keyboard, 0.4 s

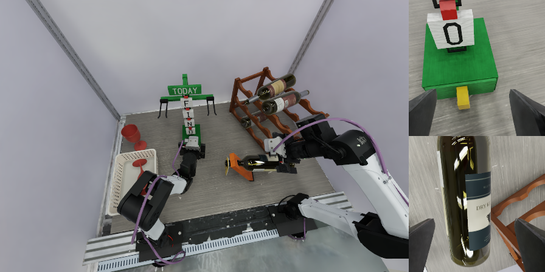R 278 561 263, -51 83 24, 2 -27 96, 87. L -62 726 411, 6 15 99, 100 4 -7, 77. Camera 824, 0 84 54, 100 1 0

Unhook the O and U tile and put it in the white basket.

R> s1 L> a4 f2 w33 q1 x1
